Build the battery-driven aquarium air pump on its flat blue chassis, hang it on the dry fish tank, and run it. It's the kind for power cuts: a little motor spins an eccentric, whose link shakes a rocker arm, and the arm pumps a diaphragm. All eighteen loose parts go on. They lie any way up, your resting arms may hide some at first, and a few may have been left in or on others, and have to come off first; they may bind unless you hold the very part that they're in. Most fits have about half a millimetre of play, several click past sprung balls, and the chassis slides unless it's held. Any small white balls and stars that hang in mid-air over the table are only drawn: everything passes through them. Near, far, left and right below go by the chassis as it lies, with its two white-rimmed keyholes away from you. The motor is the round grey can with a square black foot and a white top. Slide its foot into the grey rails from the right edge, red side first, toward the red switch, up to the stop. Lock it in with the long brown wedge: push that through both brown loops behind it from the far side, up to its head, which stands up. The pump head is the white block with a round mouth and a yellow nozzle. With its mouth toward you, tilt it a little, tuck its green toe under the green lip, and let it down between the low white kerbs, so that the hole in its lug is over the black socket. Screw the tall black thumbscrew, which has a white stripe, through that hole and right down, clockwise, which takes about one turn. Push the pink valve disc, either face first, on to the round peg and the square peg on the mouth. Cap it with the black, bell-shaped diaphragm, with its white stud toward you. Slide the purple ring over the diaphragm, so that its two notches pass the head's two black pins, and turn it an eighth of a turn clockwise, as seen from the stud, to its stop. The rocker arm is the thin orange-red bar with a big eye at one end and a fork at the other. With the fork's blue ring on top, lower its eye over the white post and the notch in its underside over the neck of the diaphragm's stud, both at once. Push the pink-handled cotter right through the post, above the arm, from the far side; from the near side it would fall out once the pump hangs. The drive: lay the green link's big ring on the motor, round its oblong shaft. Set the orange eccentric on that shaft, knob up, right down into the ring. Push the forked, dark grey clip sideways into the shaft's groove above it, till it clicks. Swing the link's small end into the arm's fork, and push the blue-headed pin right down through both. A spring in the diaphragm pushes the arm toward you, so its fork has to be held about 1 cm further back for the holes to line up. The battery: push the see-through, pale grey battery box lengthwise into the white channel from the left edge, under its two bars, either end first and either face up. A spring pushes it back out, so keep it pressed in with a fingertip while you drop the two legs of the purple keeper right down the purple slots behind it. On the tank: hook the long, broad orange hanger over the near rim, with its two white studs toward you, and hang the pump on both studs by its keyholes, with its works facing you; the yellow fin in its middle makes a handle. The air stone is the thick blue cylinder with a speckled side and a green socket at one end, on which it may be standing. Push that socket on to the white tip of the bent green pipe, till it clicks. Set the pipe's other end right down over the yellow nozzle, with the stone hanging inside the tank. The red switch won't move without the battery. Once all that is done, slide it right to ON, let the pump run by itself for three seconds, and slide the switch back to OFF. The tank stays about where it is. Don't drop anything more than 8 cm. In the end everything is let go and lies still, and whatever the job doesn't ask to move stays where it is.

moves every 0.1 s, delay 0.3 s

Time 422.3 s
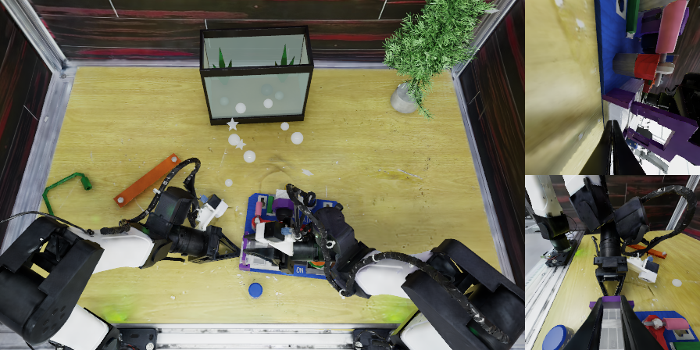C566 R496687297404526508509500600023 L492707297585553492552415495000

R506504499
R503503499
R502504498
R501506498
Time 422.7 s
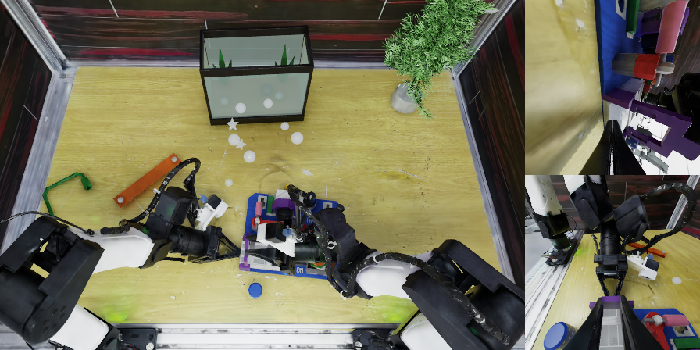C566 R497688297404527509509501600023 L492707297585553492552415495000

R501507499
R502507500
R502506500
R502505500
R502505500
R502505500
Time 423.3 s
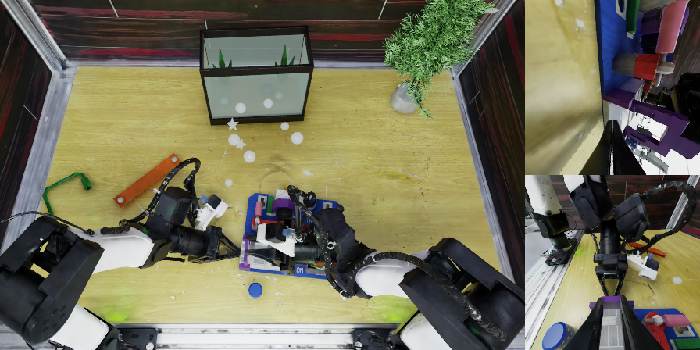C566 R497688297404527509509500600023 L492707297585553492552415495000

R502505500
R502505500
R502504500
R502504499
R501504499
R501504499
R501504499
R501504499
R501504498
R501504499
R501504499
R501503499
R501503499
R501503499
R501503499
R501503499
R501502499
hold
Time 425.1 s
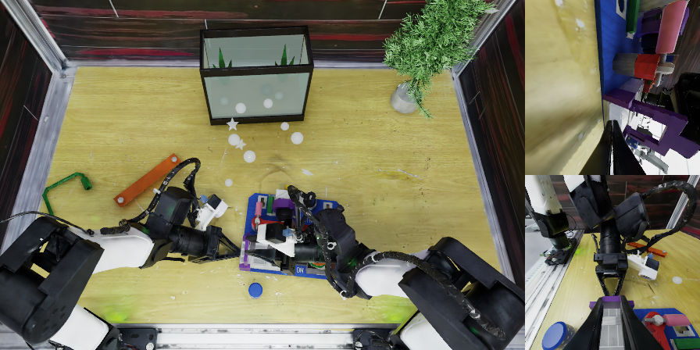C566 R497688297404527509509500600023 L492707297585553492552415495000

L504500500
L509500499
L513499499
L517497500
L518495501502501498500
L519492501503502496500
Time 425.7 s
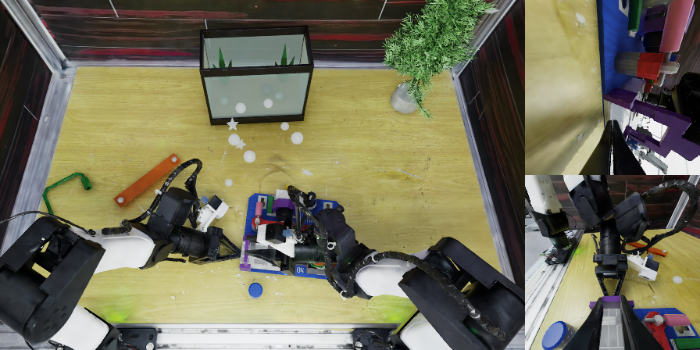C566 R497688297404527509509500600023 L493707296584553492553415497000

L516492502503502496500
L517490502504503495500
L518488501505505494500
L518486501506505493500
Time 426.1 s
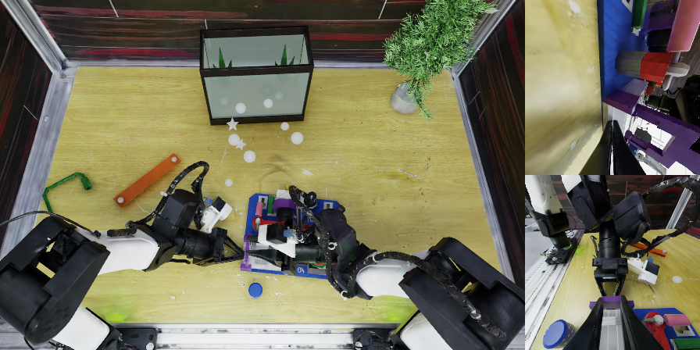C566 R497688297404527509509500600023 L495708296583555492555416499000

L516484502506505492500
L515484502506505492500
L515484502506505492500
L514484502506504492500
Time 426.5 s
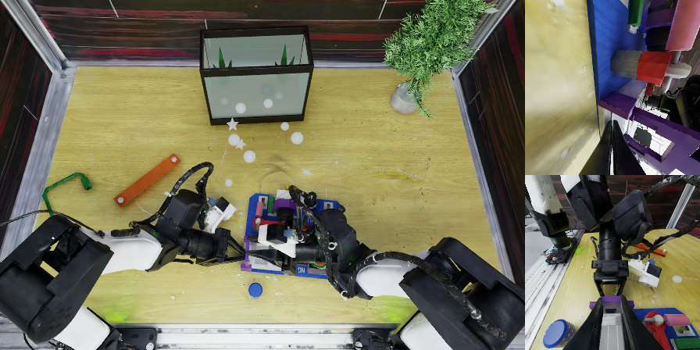C566 R497689296404527508509500600023 L496708296583554491554416498000

L514484502505504492500
L514484502505504492500
L514484502505505492500
L514484502505505492500
L514484502506505492500
R498500501 L514484502506505492500
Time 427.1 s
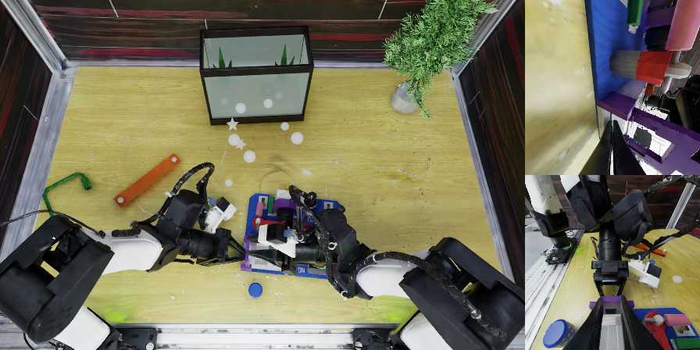C566 R497689296404527508509500600023 L497708296583554491554416498000

R497498501 L514484502506504492500
R497498501 L515483502506505492500
R497498501 L516482502506505491500
R497498501 L517481501507505491500
R497498501 L518480501507505490500
R497498501 L517480501507505490500
R497498501 L516480502506505490500
R497497501 L512483503505504491500
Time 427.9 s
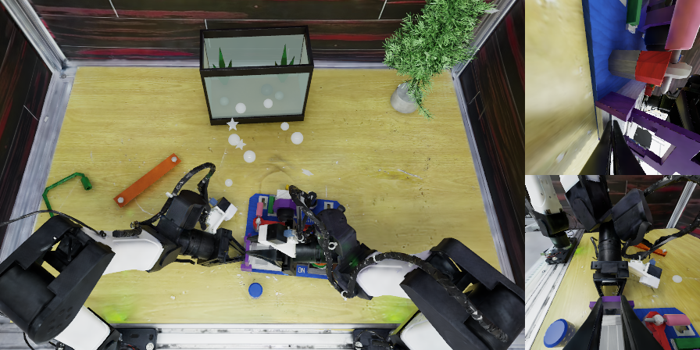C566 R497689296404527508509500600023 L497708295583554491554416497000

R496495501 L511483503505503492500
R496494501 L511483503505504492500
R497494501 L511483503505504492500
R497494501 L511484503505503492500
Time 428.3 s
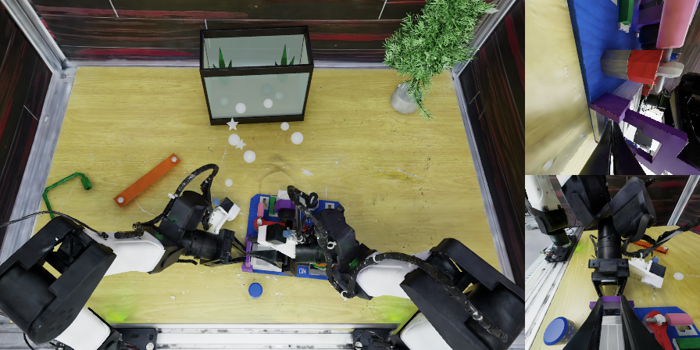C566 R498690296405529508509501600023 L499707295584553491553415495000

R497494501 L511484503505503492500
R497494501500500502514 L511484503505503492500
R497494501500500502514 L510484503505504492500
R496493501501499502510 L510485503505504493500
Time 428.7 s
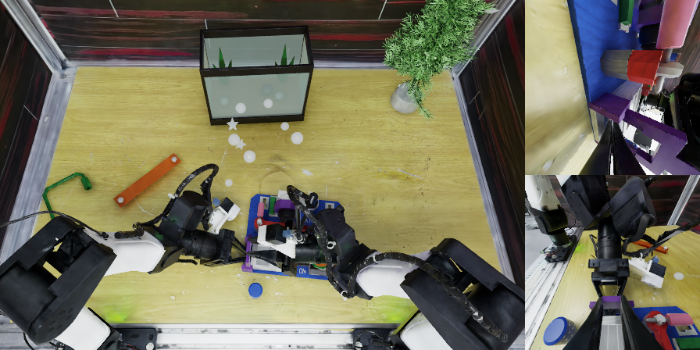C566 R498690296405529508509501600023 L499707295584553491553415496000

R495487504504499505500 L505490503504502496500
R497484505505500505500 L503494503503501498500
R499482505505500504500 L501497502
R500483505505500503500 L499500501
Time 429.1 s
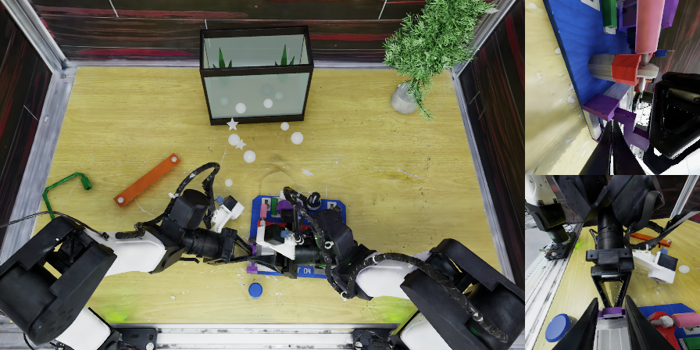C566 R498692295406533508510505599035 L501704295587548490548413492000

R499484505505500503500 L499500501
R499486505505500503500 L491503503500498502500
R498488505505500503500 L483505504499497503500
R498487506505500504500 L483505503499497503500
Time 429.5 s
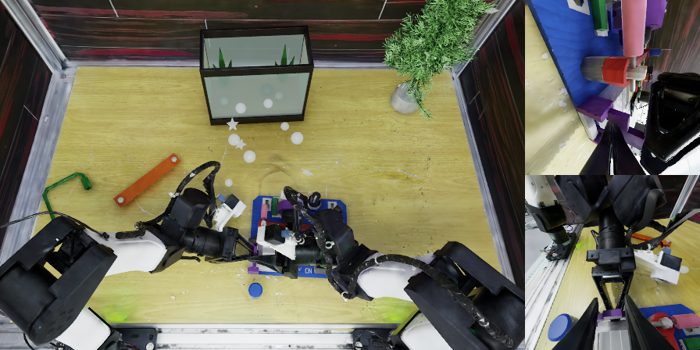C566 R498691295406533508510505599035 L502703295588547490546412490000

R498486506505500504500 L480508500497497504500
R498487505505500504500 L480512496495497506500
R498488504505499504500 L478514495494497506500
R499493502504499503500 L478515493493497507500
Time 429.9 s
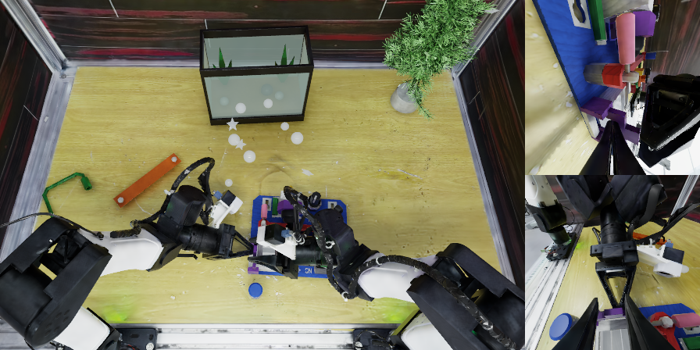C566 R498691295406533508510506599035 L500702298588546492545412488000

R499496501 L480515490493498506500
L481516489492498506500
L481515488492498506500
L480515489492498506500
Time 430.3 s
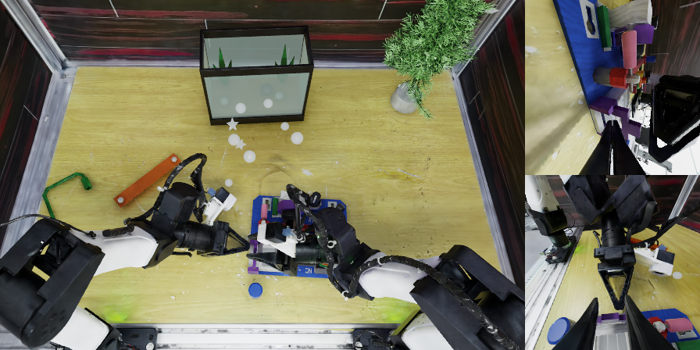C566 R498688296405530509510502599035 L497702299588547494546412488000

R500502499 L482514489493498506500
R500502500 L486513488493498506500
R501503500 L488513488493498505500
R501503500 L489513488493498505500
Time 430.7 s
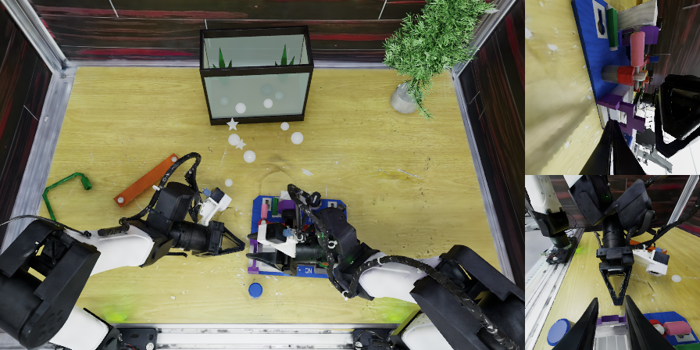C566 R498688296405529509509501600035 L494703300587549494548413489000

R500503500 L490513489493498505500
R500503500 L490513489493498505500
R500503500 L491511492494498504500
R500502500 L494507496496499503500
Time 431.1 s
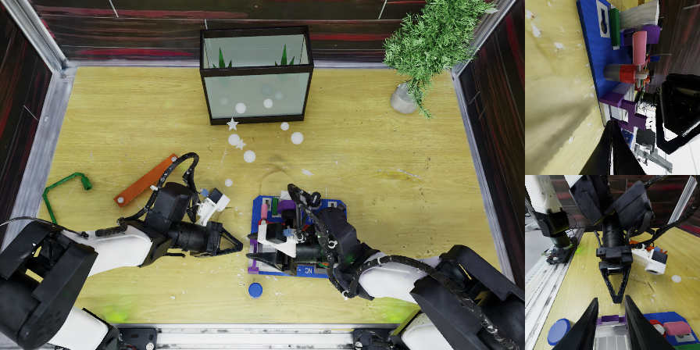C566 R498688296405529508509501600035 L493703299587549494549413489000

L496504499498499502500
L499502500
hold
hold
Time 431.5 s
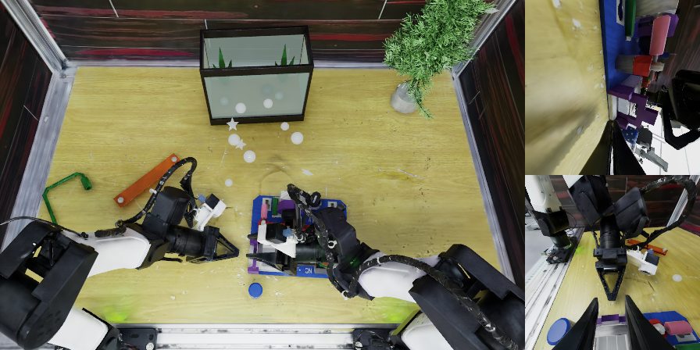C566 R498688296405529508509501600035 L491705296585552492551414495000

hold
R509500497499500499500 L495498510507500504514
R518499494498499498500 L490496519514500508508
R524496494499499497500 L480494539523501516519
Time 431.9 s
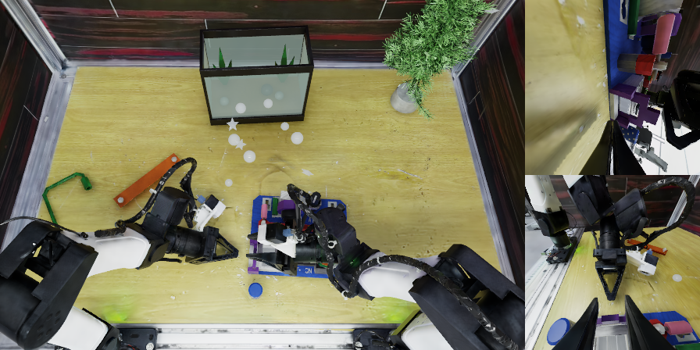C566 R498688296405529508509501600035 L491706296585552492552415495000

R526495492500499497500 L473493555529503523511
R523510502498505483500 L463495561529506529521
R521526512495511470500 L454498556526508534513
R523531518494512459494 L444500546519511538519
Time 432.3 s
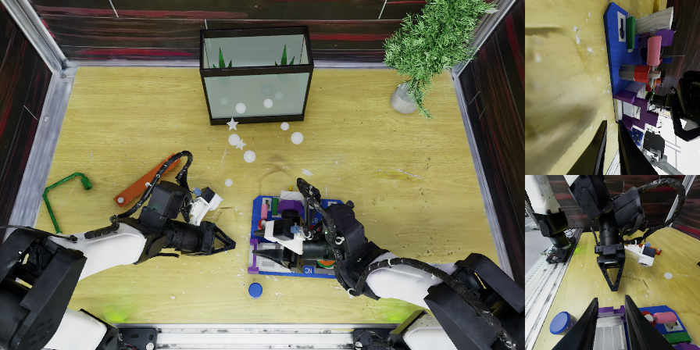C566 R502685298405529510511499599035 L487704303580560501559421484017

R528532519494512453494 L438503539514514540512
R538533506492508450494 L431504531508518542516
R546533495490504448500 L427504523503520543510
R554531485488500447500 L424501515497523542505
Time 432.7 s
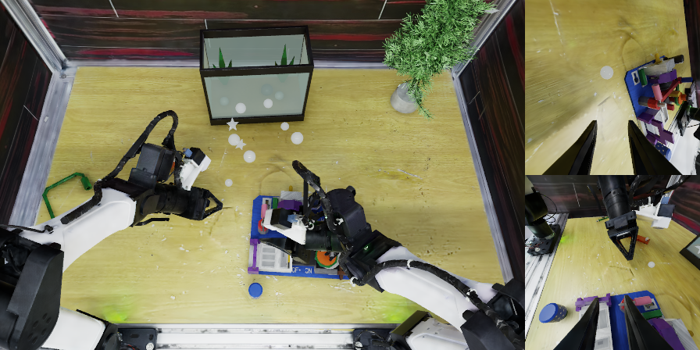C566 R505685305415548519520495598032 L475698325560577519577450461042

R559527479487497447500 L423498510492525541500
R561519474487494449500 L430500506488524535500
R560512473486491451500 L437503503485521530500
R552508475486491458500 L455511498484516521500
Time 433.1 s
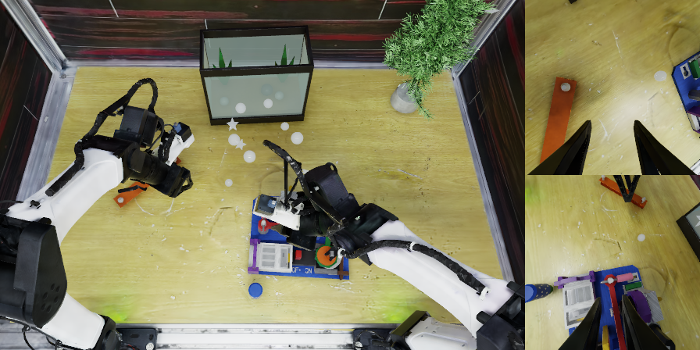C566 R513688310444580521522490597028 L455695338530593520582486445054

R545506478487491464500 L470517498485511514500
R535508480488493472500 L484515494489507508500
R525509484489494479500 L492510494492504505500
R518507486491496485500 L496504495495502503500
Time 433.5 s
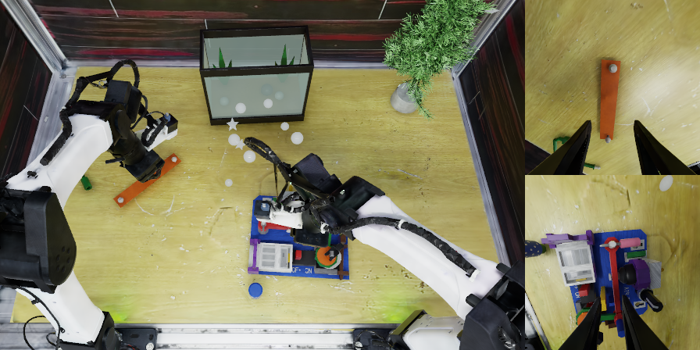C566 R524690308479597511512491599028 L438694344506599509573502432054

R514504487493497490500 L497503497497501502500
R511500488495497493500 L498503499497500501500
R509499489496498495500 L499503499
R508499490497498495500 L499503499
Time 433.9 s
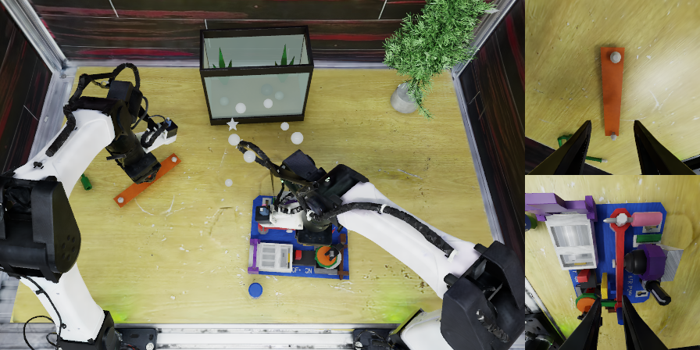C566 R529692306495600504507497600028 L435697343502600503569501428054

R508500490497498495500 L499503499
R507500491497498496500 L499502498
R505499494498499498500
R503499497
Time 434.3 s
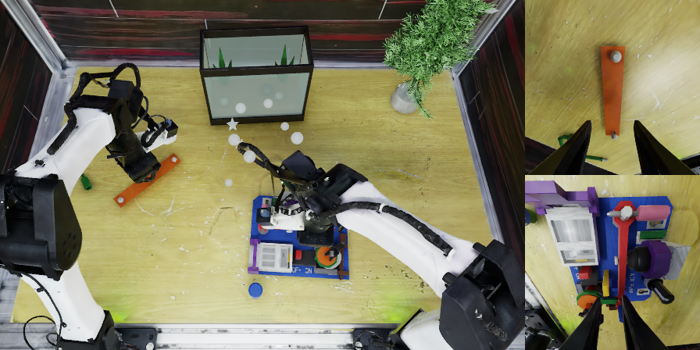C566 R530692306497600503506497600028 L435697343501600502569501428054

R501499498
hold
hold
hold
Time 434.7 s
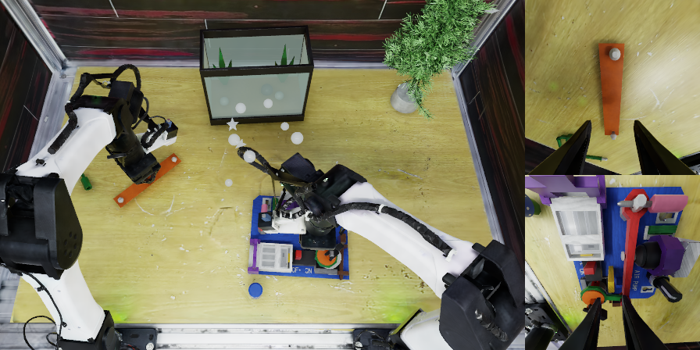C566 R532692304500600500505500600028 L435698342501600501569500428054

L501509501500501501500
L501516501
L501519501
L501521500
L501520499
L501516499
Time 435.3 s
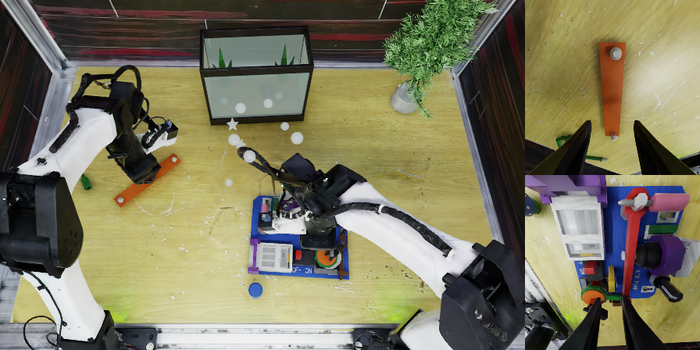C566 R532692303500600500505500600028 L435698342500600500569500428054

L502515499
L502514500
L501513499
L501514498
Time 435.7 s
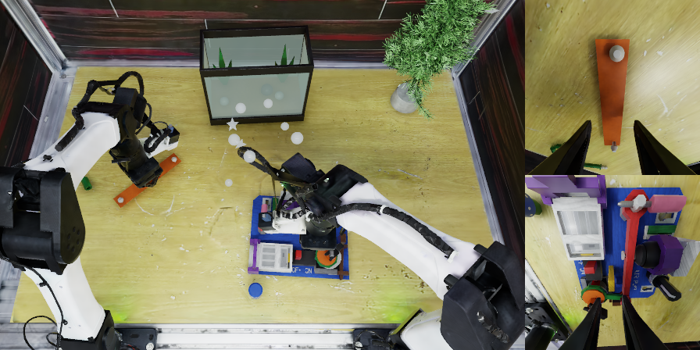C566 R532692304500600500505500600028 L435703342500600500569500428054

L501514497
L501513497
L501511497
L501508498
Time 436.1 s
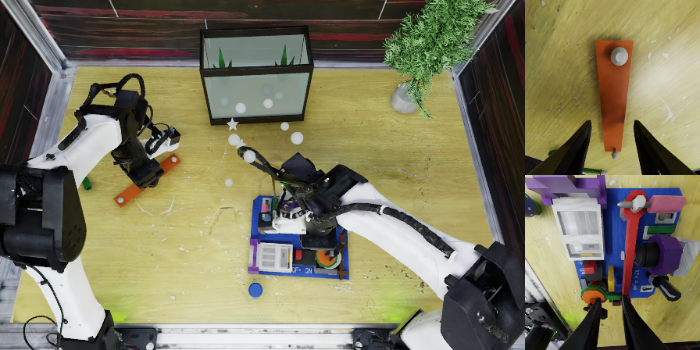C566 R531692304500600501504500600028 L435706343500600500569500428054

L501507498
L501506497
L501506497
L501505497
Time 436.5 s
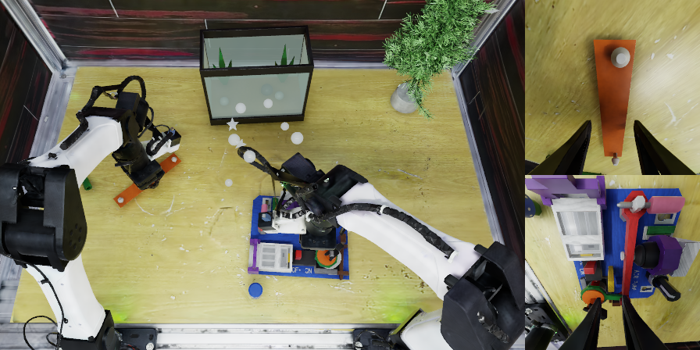C566 R531692304500600501504499600028 L435707343500600501569500428054

L501503498
L501502499
hold
hold
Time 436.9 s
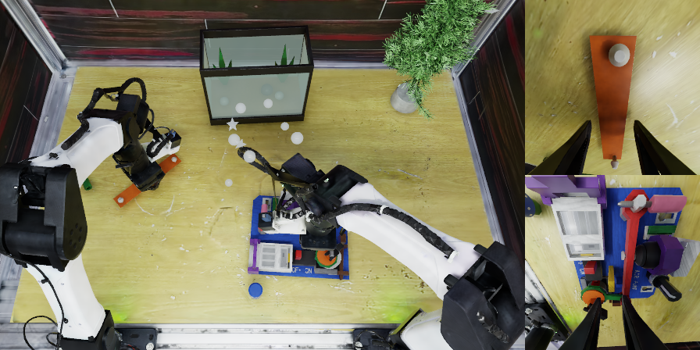C566 R532692304500600500504500600028 L434709342500600500569500428054

hold
L501500499499500501467
L500500499499500501467
L500500500499500500482
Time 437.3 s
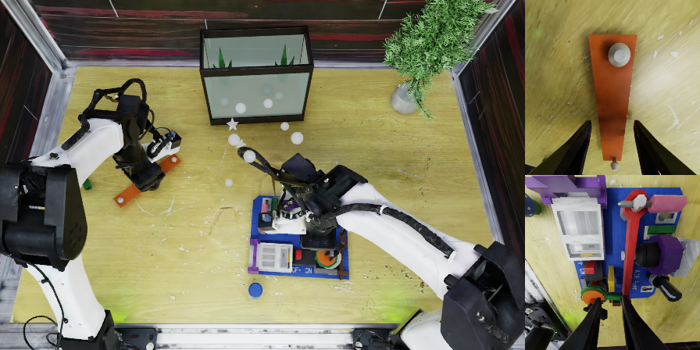C566 R532692303500600500504500600028 L434709342500600500569500428054

L501499501500500500490
L500499501500500500490
L500499501500500500490
hold
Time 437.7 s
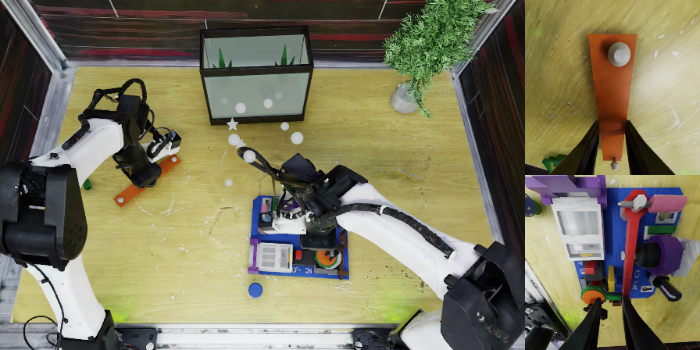C566 R532692303500600500504500600028 L434709342500600500569500428031

hold
L500489500
L500479500
L501473497502502501490
L502469494504505502490
L509468510517514508490
L516465528530522512490
L526464544538527515490
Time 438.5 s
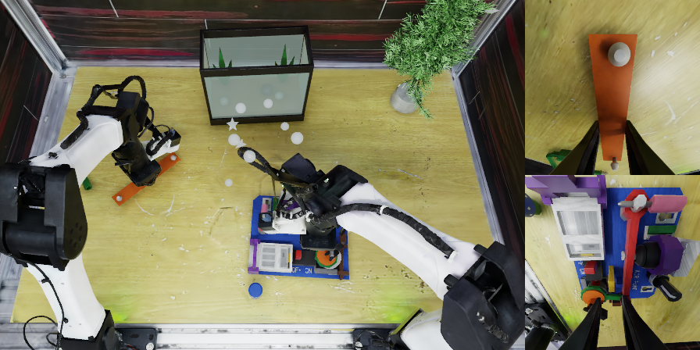C566 R532692303500600500504500600028 L434707342499600499569500428031

L532461558543528516490
L537454565545526516490
L542446565547524515490
L546436561547520514490
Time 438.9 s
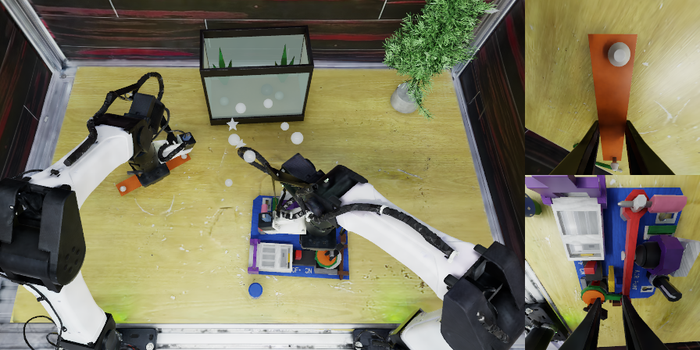C566 R532692303500600500504500600028 L440701344492598515553517417031

L549428557547518512490
L550421550547514510490
L550418544547511508490
L550417535545507505490
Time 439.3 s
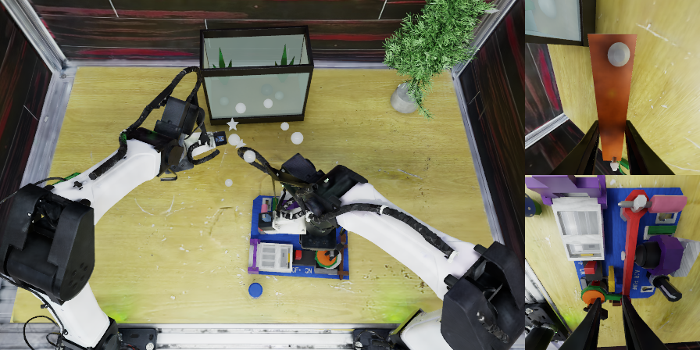C566 R531692303500600500504500600028 L456694360487582555519557420031

L551416529544505503490
L552420522541502501490
L552424518539500499490
L548431514535498496490
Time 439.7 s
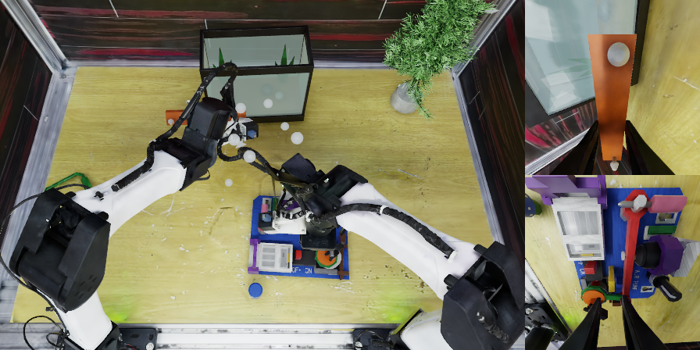C566 R531692303500600500504500600028 L474678370492555583500583445031

L542436511531498493490
L533447514525497492490
L527458517521497491490
L513467522516496492490
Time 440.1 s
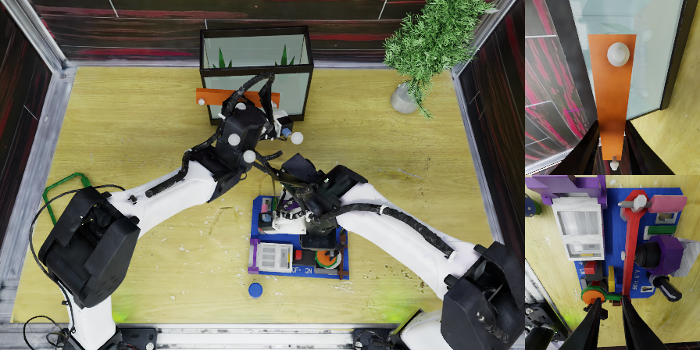C566 R531692303500600500504500600028 L493666373496530595492595470031

L502473524512496492490
L496473517510497492490
L495471511509498492490
L494471507509498492490
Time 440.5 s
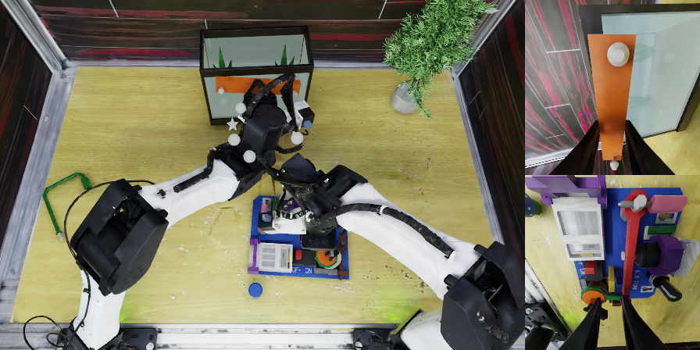C566 R531692303500600500504500600028 L502663378496518598493598482031

L497471505509499492490
L497471505509499492490
L498471505509499492490
L498473504508499493490
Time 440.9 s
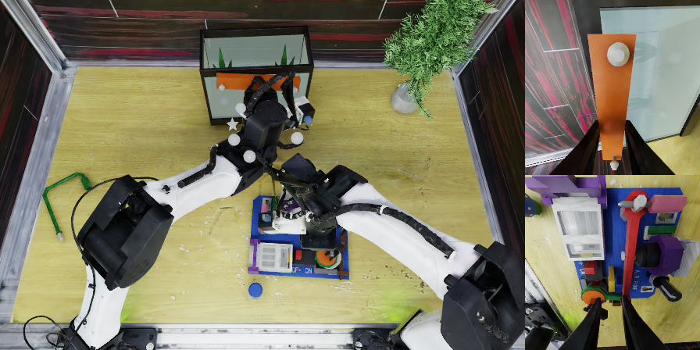C566 R531692303500600500504500600028 L502663380495517598493598483031

L498478503506499494490
L498485501504500496490
L499491499502500498490
L499493499
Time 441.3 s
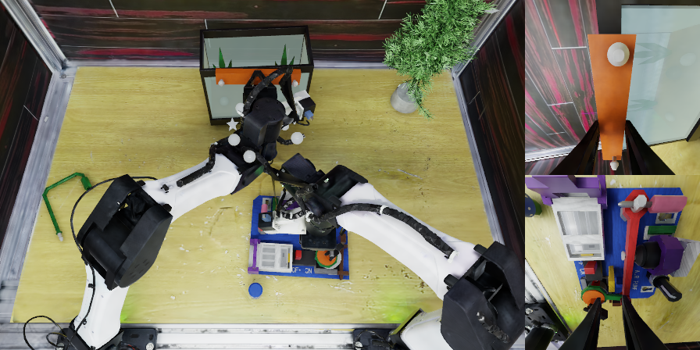C566 R531692303500600500504500600028 L502660381495513599497599486031

L499495499
L499496498
L499496498
L499496499
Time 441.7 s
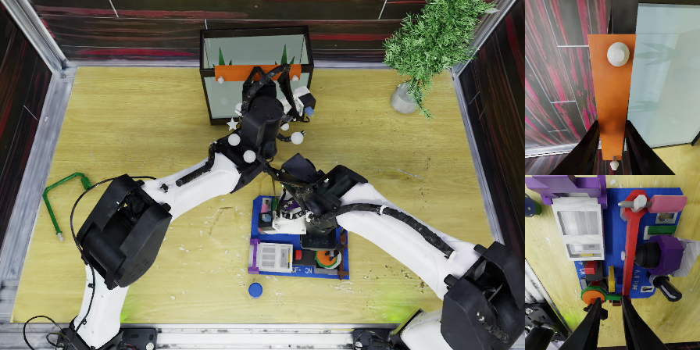C566 R531692303500600500504500600028 L502657382495510599499599489031

L499496499
L499498499
hold
L500503499
L500504500
L500504500
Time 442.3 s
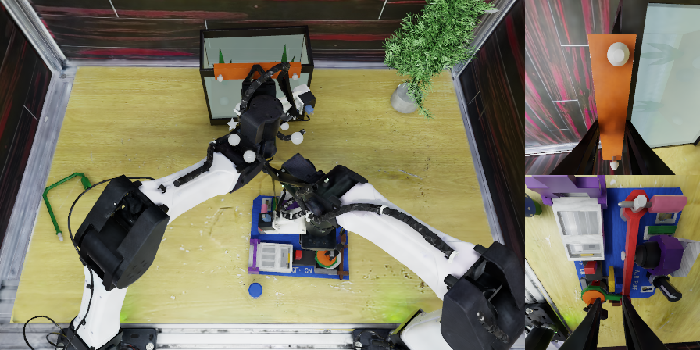C566 R531692303500600500504500600028 L502655382495510599500600490031

L500504500
L500504500
L500504500
L500504500
L500503500
L500503500
L500502503
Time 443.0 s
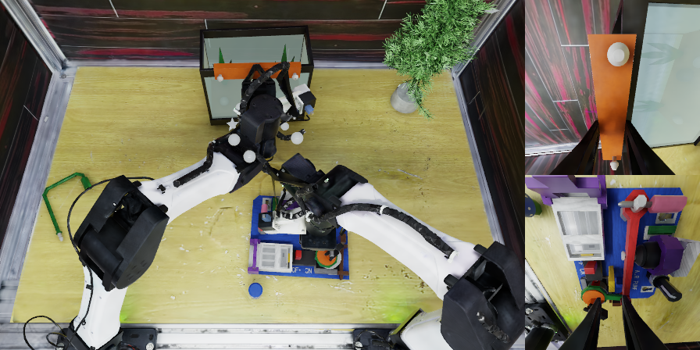C566 R531692303500600500504500600028 L501655382495510599500600490031

L500501506500499499490
L500500509
L501499511501498498490
L503500513
L503505513
L504512513
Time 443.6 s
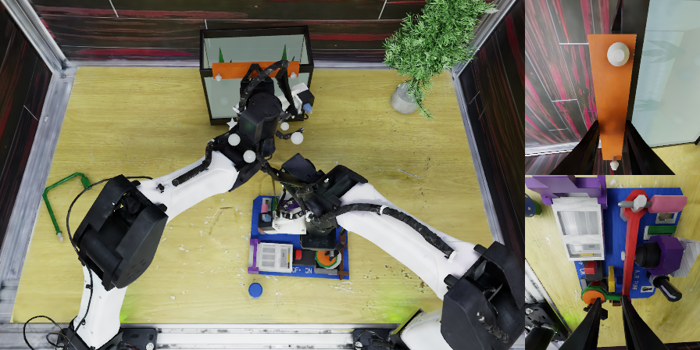C566 R531692303500600500504500600028 L501655382494510599500599490031

L504517513497500502490
L504518511497500502490
L505517508
L507518505499501501490
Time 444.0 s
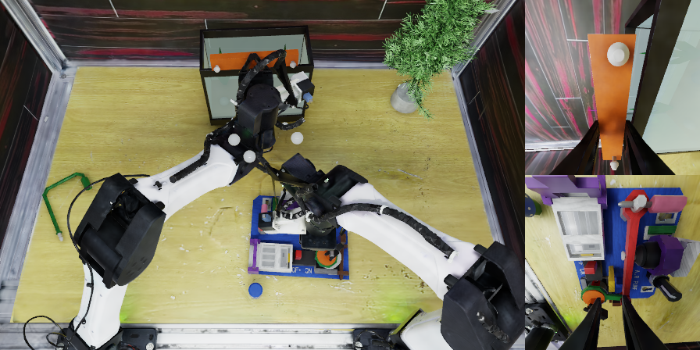C566 R531692303500600500504500600028 L500651385493508599503600493031

L510519504501501501490
L509521503
L509522503502501501490
L508520502
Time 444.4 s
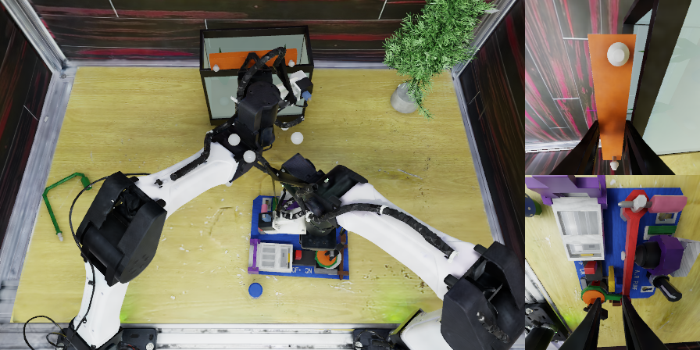C566 R531692303500600500504500600028 L499652386492508599503600492031

L508519501
L507519501
L507519501500501503490
L507520502499501503490
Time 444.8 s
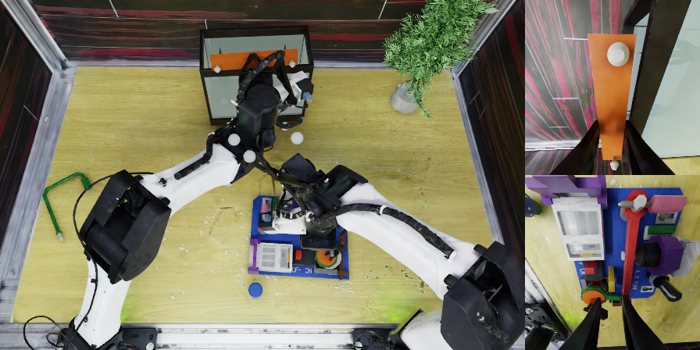C566 R531692303500600500504500600028 L500653387492506600504600494031

L507520501499501503490
L505518501499501503490
L503515501498501503490
L503515500497501503490
